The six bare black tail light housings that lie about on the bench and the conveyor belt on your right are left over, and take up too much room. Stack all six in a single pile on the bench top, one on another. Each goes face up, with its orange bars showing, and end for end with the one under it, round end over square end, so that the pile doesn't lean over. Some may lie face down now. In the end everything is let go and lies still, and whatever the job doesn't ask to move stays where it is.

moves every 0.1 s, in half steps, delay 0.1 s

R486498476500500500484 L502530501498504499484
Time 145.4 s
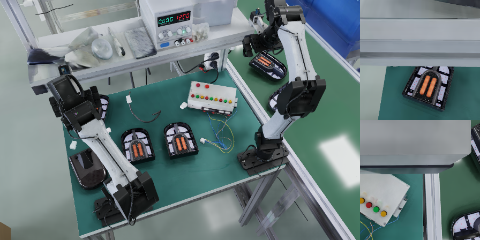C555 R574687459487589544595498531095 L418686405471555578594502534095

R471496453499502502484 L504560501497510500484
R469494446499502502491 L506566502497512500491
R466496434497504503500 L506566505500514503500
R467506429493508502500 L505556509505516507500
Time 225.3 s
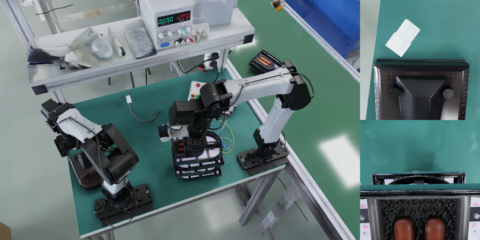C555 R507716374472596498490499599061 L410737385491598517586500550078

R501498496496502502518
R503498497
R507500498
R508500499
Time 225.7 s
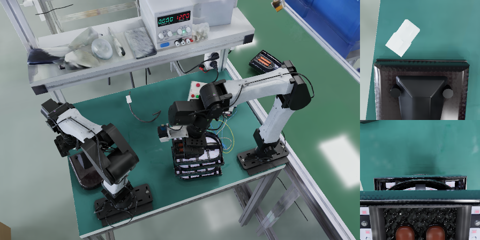C555 R506715373471596498489499599079 L410737385491598517586500550078

R508470499 L500504500
R508438499 L500510500
R506432499 L500510500
R503430513498500506500 L501516498
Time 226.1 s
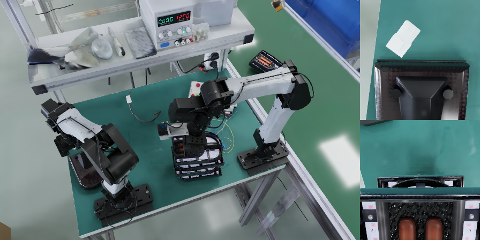C555 R505708373467594497490500599079 L410737385490598517586500550078

R506442528501496506500 L503518497
R507456529502496504500 L503518497
R495466547502490520500 L501518498500502500500
R489484558502484530500 L501520498
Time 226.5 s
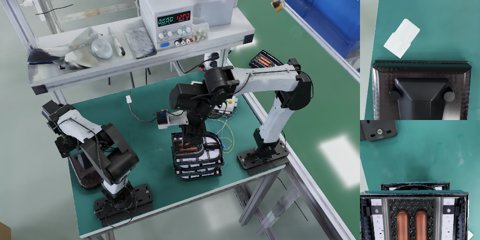C555 R504702376464593496489499599079 L410739385490598517586500550078

R483496571502482542500 L501524498
R470496569502478551500 L503524500
R459496560503474557500 L502522501
R450494555503472559500 L500522500
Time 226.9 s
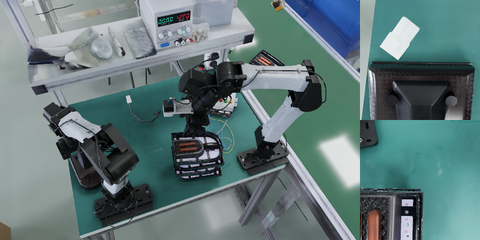C555 R504704388450587495486497599079 L410741385490598517586500550078

R449490554505472561500 L500524500
R450484552507472565500 L501526498
R451476548508472566500 L501526498
R455470546510472567500 L500524500
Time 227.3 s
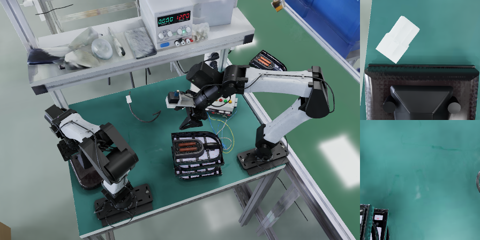C555 R500710401430571492480492598079 L411745385490598517586500550078

R459464541511470568500 L500524500
R464462538514472568500 L500524500
R469460534517472568500 L502524501
R475458534520472568500 L500522500
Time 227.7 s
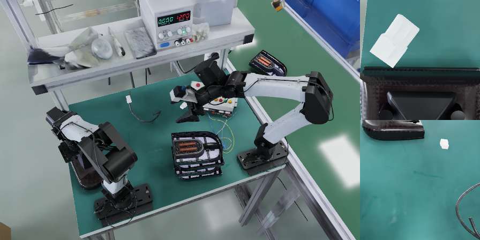C555 R496712409417554488476485596079 L411747385490598517586500550078

R481456533521472566500 L500520500
R484462529520474558500 L501518498
R489466520519476549500 L503516500
R492466507515480538500 L503512500
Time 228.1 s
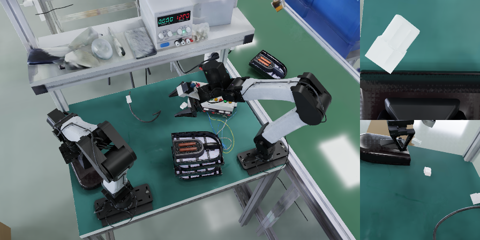C555 R495712416407533484475473593079 L410749385490598517586500550078

R498468506515484533500 L501512498
R501474506514486527500 L503512497
R504484511511488524500 L504512498
R506492512511488522500 L505514497
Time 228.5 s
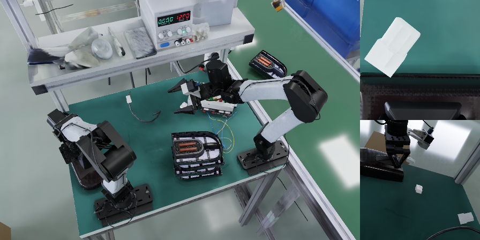C555 R494709418404520480474464590079 L410750385490598518586500550078

R506492512509488520500 L504512498
R507492511510490519500 L504514495
R505490504509492515500 L504512495
R504490498507494511500 L504512495
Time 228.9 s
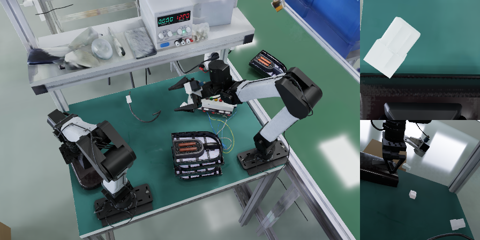C555 R495709420403512477474459587079 L410750385489598518586500550078

R503492497502494507500 L505512497
R504498498 L505512497
R504502498 L505512497
R504504501 L505512497
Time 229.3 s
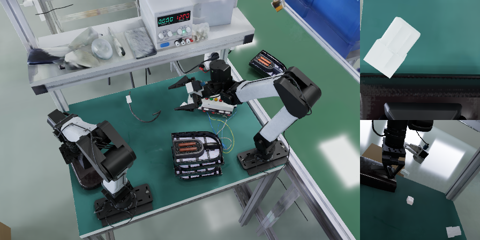C555 R494707420404510476474456586079 L410750385489598518586500550078

R504506501 L505512497
R504506501 L504512495
R504506501 L504512495
R504508501 L505512497
R504508501 L504512498
R504508501 L505512497
R503506503 L504512495
R503506503 L504512495
R503506503 L505512497
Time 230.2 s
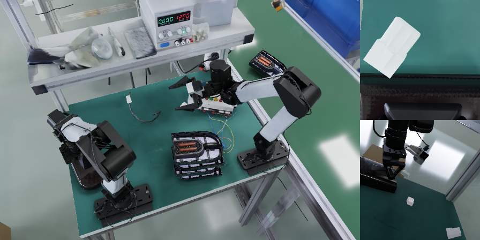C555 R495707420404509475474456586079 L410750385489598518586500550078

R504504501 L505512497
R503504500 L505512497
R502504501 L506516492
R502504501 L509522489
R502504501 L509522489
R503504500 L509522489
R503504500 L508520491
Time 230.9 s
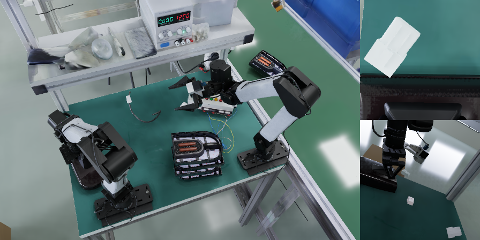C555 R495707420404509475473456586079 L410750385488598519586501550078

L509522489497502495460
L509522489498502496460
L511516486495502493460
L513516484495502493460
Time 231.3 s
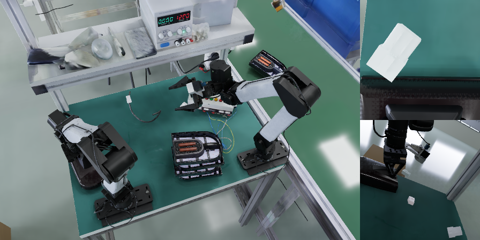C555 R495708420404509475473456586079 L409750386487597520587501550059

L513516484495502493460
L513516484495502493460
L513516484494502495490
L514516486494502495490
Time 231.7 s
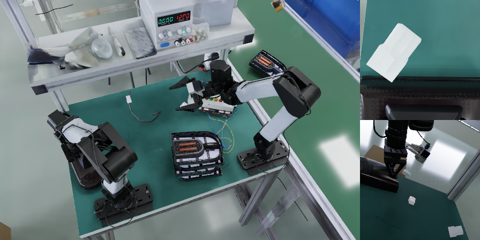C555 R495708420404509475473457586079 L409750386487597520587501550059

L513516484494502495490
L513516484494502495490
L513516484494502495490
L513516484494502495490
L513516484494502495490
L513516484494502495490
L513516484495502493490
L513516484493502492490
L513516484494502495490
L513516484494502495490
L513516484494502495490
L508500491497500497490
L500482497502500501490
L500462497
L498444499503500503490
L497426500
L492416504505500507490
L493434502
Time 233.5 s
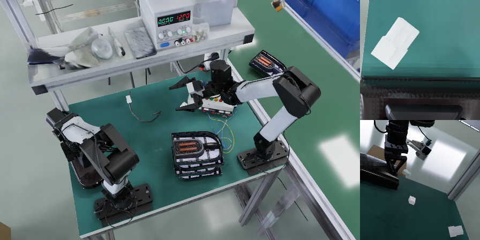C555 R495708420404509475473457586079 L410745385488597520587501550059

L498458499
L501474496
L498478499
L494476501
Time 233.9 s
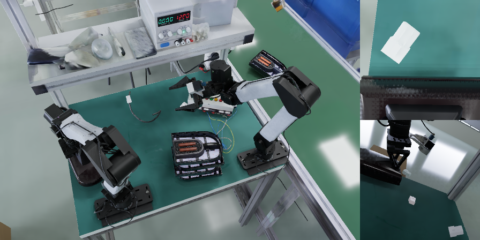C555 R495708420404509475473457586079 L410741385488597520587501550059

L493476502
L493476502
L492476504
L492476504
L492476504
L492474504
L492474504
L492476504
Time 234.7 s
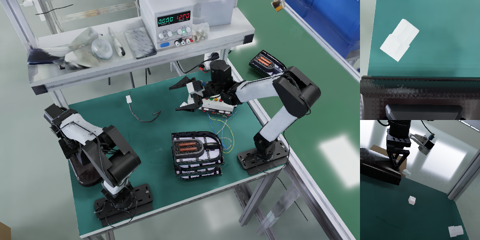C555 R495708420404509475473457586079 L410741385488597519587500550059

L492478504
L492478504
L492478504
R509472492502498510500 L492444509507496503490
R518446481502496520500 L493410518510494500490
R532412467502492530500 L509394533519486490490
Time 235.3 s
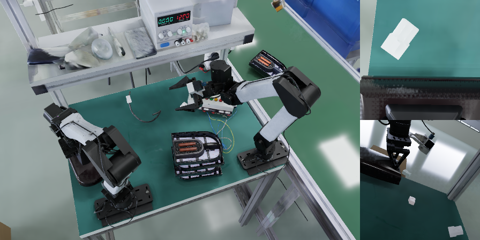C555 R495707420404509475474457586079 L410739385488597519587500550059

R541382456504490539500 L533402545525478476490
R542374454506488541500 L559436538522476464490
R540384457504488537500 L574456532518476458490
R535404464502490530500 L570468528514478460490
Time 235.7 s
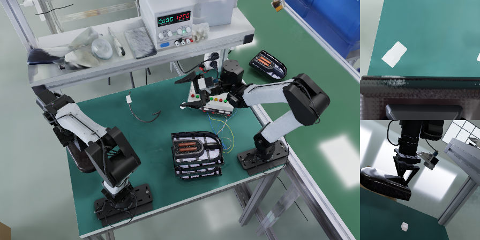C555 R501693414405493471478451584079 L412726391493595529582489556059

R538410466500492528500 L574464526513480459490
R539410465500492528500 L577458526513480459490
R539414467499492527500 L577458526512482460490
R541412466500492528500 L584456524510482459490
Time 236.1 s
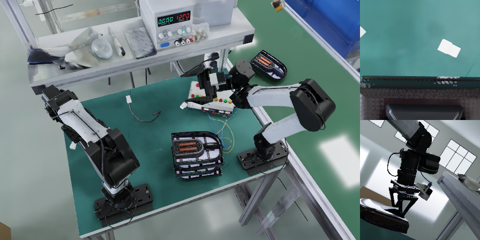C555 R506681410408480466481447583079 L422722395507594533574473562059

R543412466500492528500 L588450522508482458490
R542416467500492526500 L585448520507484459490
R532438477499496520500 L589442518508484458490
R519458487498498512500 L593440516507484454490
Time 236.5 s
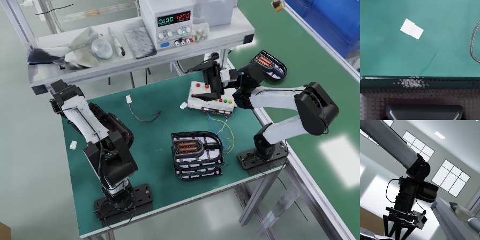C555 R512669404413468462485443581079 L434718398522591535563459566059

R508474496498500506500 L587444514507486457490
R504480501 L590440513504486454490
R504482501 L592436513503486451490
R503482503 L588436512504488454490
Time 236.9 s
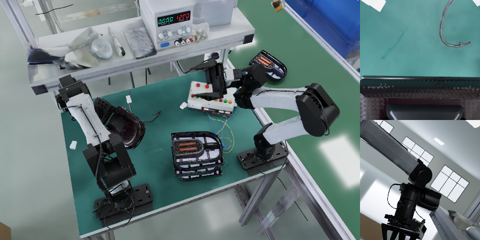C555 R512668404414467461485443581079 L445713401536586537551449569059

R503482503 L589432511503488451490
R502482501 L592428510502490450490
R502482501 L583430508502490453490
R502484501 L586426508502492450490
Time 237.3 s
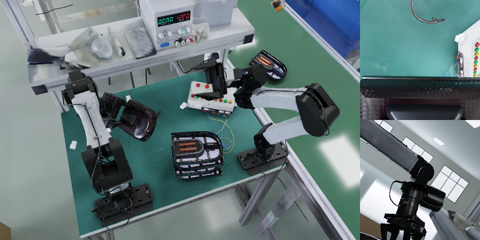C555 R512668404414467461485443581079 L455707403548579538540442570059

R502482501 L587422507502492447490
R502482501 L580424506501494452490
R502482501 L582416507502494450490
R502484501 L581410509502496447490
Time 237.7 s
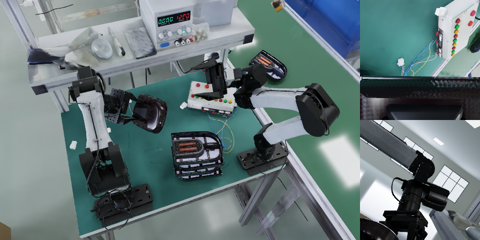C555 R512668404414467461485443581079 L467701403562569537525437574059

R502484501 L573416508503498451490
R502484501 L573408505503500448490
R502484501 L576402505500500446490
R502484501 L567408503503502451490
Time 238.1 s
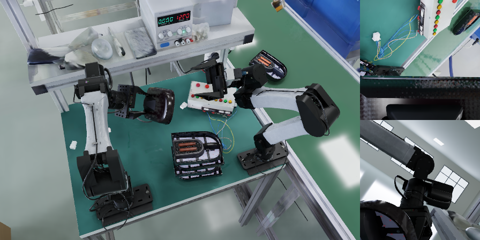C555 R513668404414467461485443581079 L476694404573557537512436576059

R500484503 L564404500501504452490
R500486503 L560406499498504452490
R500486503 L558408498497506453490
R500486503 L545420495500506462490
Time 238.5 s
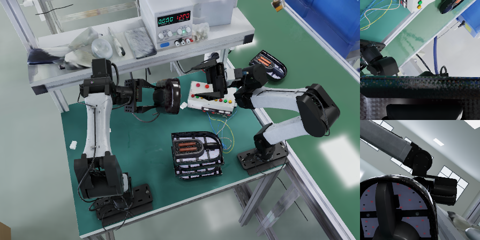C555 R513668404414467461485443581079 L483687405581547536501438578059

R500486503 L536424493502508466490
R500486503 L531430494502508468490
R500486503 L532432492503510471490
R499486504 L530436491503510474490
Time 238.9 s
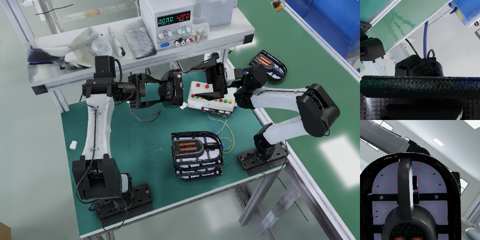C555 R513667403414467461485443581079 L487681406586538535494441580059

R499488504 L527440489505510475490
R499492504 L524442489506510477490
R499494504 L523442488505510478490
R499496504 L524446486505510478490
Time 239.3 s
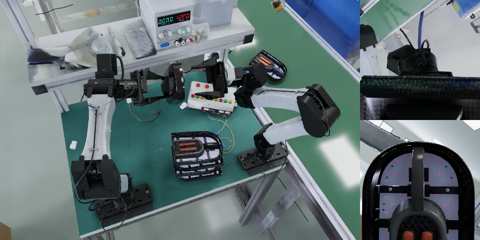C555 R513666403414467461485443581079 L490677407589532534489443582059

R499494504 L521452486505510481490
R499494504 L517458485507510485490
R499494504 L513466484507510488490
R499494504 L511470483506510489490
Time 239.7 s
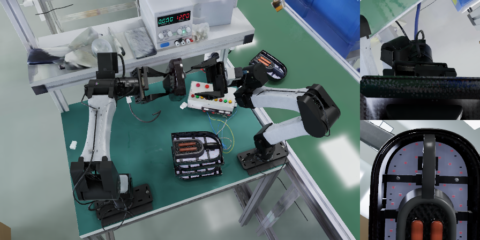C555 R513667403414467461485443581079 L491675407590529533487445582059

R499494504 L510472485508510491490
R499494504 L510472485508510491490
R499496504 L510472485508510491490
R499496504 L510472485508510491490
R500496503 L510472485508510491490
R500496503 L511472486508510491490
R499496502 L510474488508508491490
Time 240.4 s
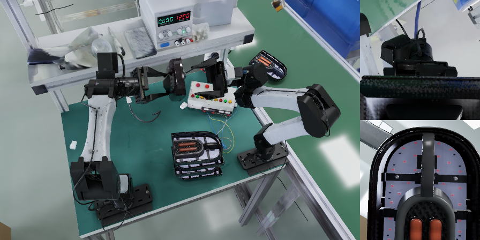C555 R513666404414466461485443581079 L491674406590528532487445582059

R499496502 L509476489506508492490
R499498502 L507478488508508493490
R500498503 L507480488507506495490
R500498503 L507480488505506494490
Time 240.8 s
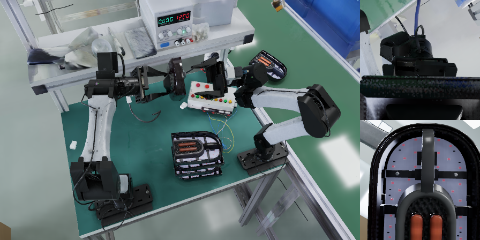C555 R513666404414466461485444581079 L492674406591527532487445582059

L507480488507506495490
L507480488507506495490
L507482488507506495490
L507482488507506495490
L507480488507506495490
L507482488507506495490
L506482489507506495490
L506482489507506495490
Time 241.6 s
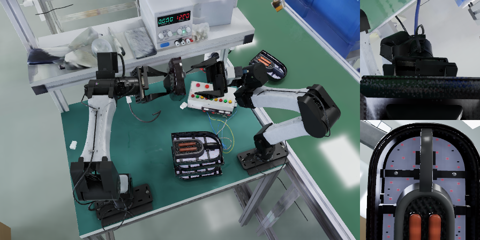C555 R513666404414466462486444581079 L492673406591527532487445582059

R482498500499498504500 L506482489507506495490
R468498502497496507500 L507482488507506495490
R466500504497498507500 L506482489507506495490
R470498499 L506484489505506497490
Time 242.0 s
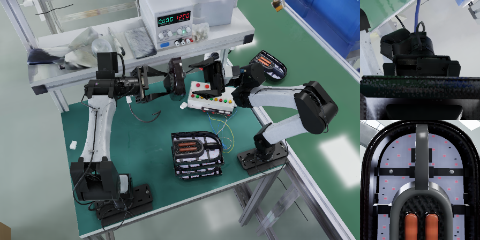C555 R510666405415464462486445583079 L492673406591526532488444582059

R478492495505502507500 L506486492504504495490
R477492494506502505500 L506486492504504495490
R473500499 L506486492505504497490
R473506499 L505488491503504497490
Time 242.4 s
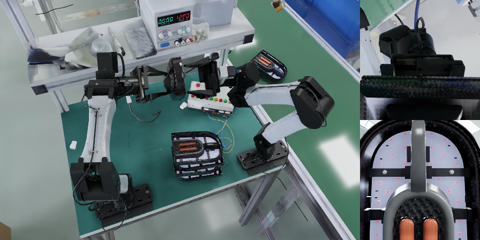C555 R507665404416462461487445582079 L492673406591525532487444582059

R473508501 L503490493503504497490
R474508500 L503490493503504497490
R476508501 L503490493503504497490
R482508500 L503490493
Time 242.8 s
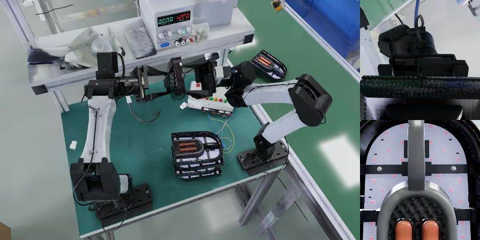C555 R504665404416462462488445583079 L492672406591525531488444582059

R487506500 L503490493
R491506498 L505490494
R493506497 L504492495
R493506497 L503494497
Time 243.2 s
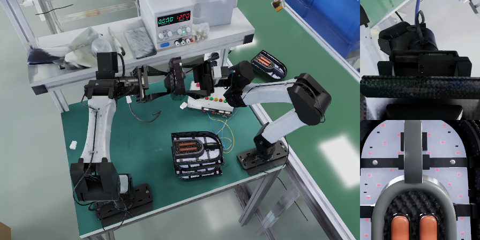C555 R503665404415462463488445583079 L492672405592524530488444582059

R493506497 L501494498
R493506497 L501494498
R493506497 L501494498
R493506497 L501494498
R494506498 L501494498
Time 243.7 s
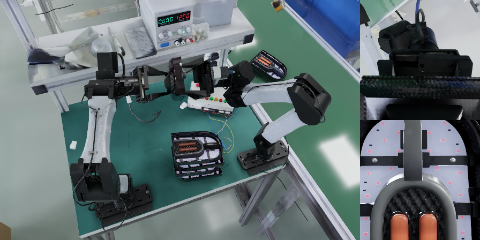C555 R502665404416462462488445582079 L493672405592524530488444582059

R497504497 L501494498
L501494498
L501496498
hold
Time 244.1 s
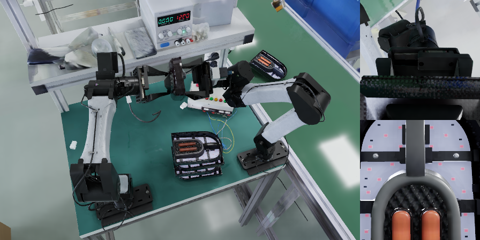C555 R502666404415463462488444582079 L493672405592524530488443582059

hold
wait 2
R501494496
R501490493
R502488494
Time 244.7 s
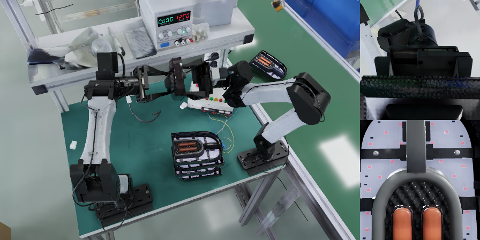C555 R501666404415463462487445582079 L493671405592524530488443581059

R504488495
R505490497500500503460
R504492498500500503460
R506492499500500503460
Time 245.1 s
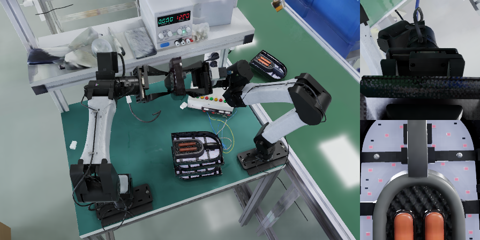C555 R501666403415464461486445582060 L493671405592524530488443581059

R506492499500500503460
R506492499500500503460
R506492499
R506492499
R506492499
R506492499
R504492498
R504492498
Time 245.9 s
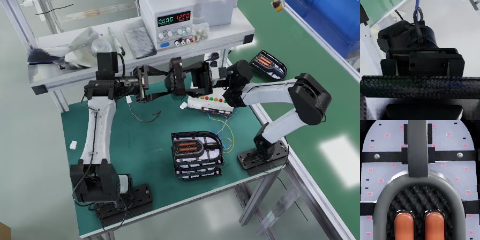C555 R501666403415464461486445582060 L493671405592524530488443581059

R504494498
R504494498
R504494498
R504494498
R504494498
R505494497
R505494497
R505494497
R504494498 L499500502500500500536
R504494498 L499500502500500500536
R504494495 L499500502500500500530
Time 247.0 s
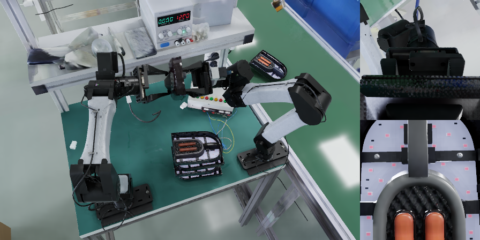C555 R501666403415463462486445582060 L493671405593523530488443581078

R504494495 L499504504
R503494497 L498508506
R504494498 L498508506
R504494498 L496510505
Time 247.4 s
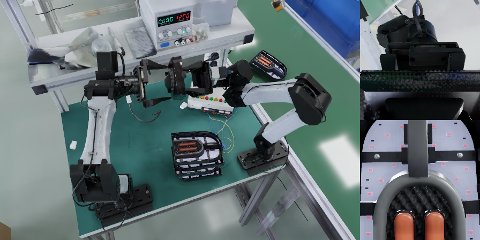C555 R501666403415463462486445583060 L493670404593522529489442581093

R532494502 L468510502
R559492507502502504490 L437512498497496503500
R566492507 L430514497495496503500
R556502491496500492490 L426522499486488504500
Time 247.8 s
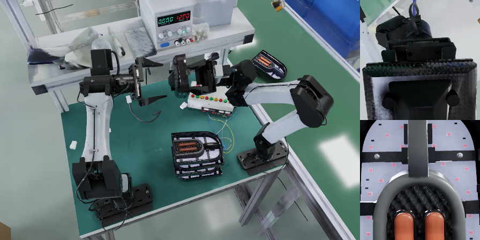C555 R506664405415462464488446583060 L488668405593521531488439578093

R542514480490498481490 L428524496478482505500
R529526480486500473490 L433518494476478504500
R505540481479502462490 L436516502472472503485
R479556485472504452490 L437522511465466502485
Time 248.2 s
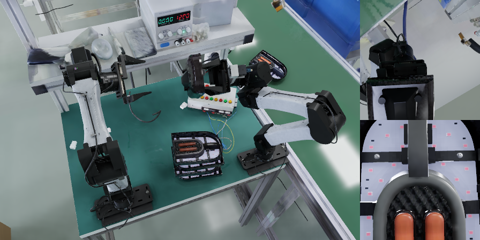C555 R515661401414464464487445583060 L476667408588524540481440578090

R464564487470508442490 L454524512468472502491
R461558484472512439490 L471526507470480502500
R469554488478518438490 L485526503476490501500
R475558490481520438490 L487526500480492502500
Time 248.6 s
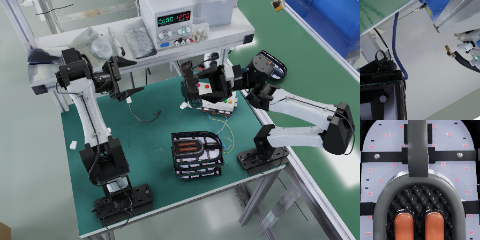C555 R512665395408480466476460589060 L471667409584527547473446579079

R482564490485520436490 L489524501482492503500
R490562490489520437490 L489526501482492503500
R500556487494518438490 L489524501483492502500
R504550485497516441490 L489524501485494503500
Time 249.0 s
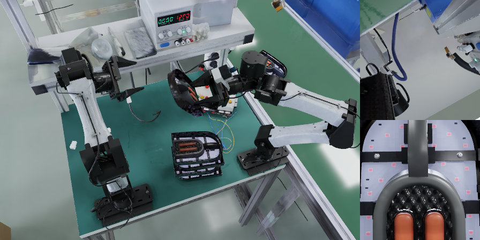C555 R510670390404508474473479594060 L470667409584527547472447580079

R510548485498514442490 L490524500485494503500
R513546484499512445490 L490524500485494503500
R515546484500512443490 L490524500485494503500
R518542484500510446490 L490524500485494503500
